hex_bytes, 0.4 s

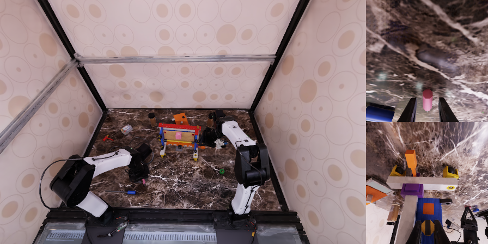R 94 763 482, -53 84 10, -13 4 -99, 14. L -232 864 310, 7 99 -12, 92 -1 38, 31. Camera 885, -1 77 64, 100 1 0

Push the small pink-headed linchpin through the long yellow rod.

800800800800800800DE27FF806845800800800AD0
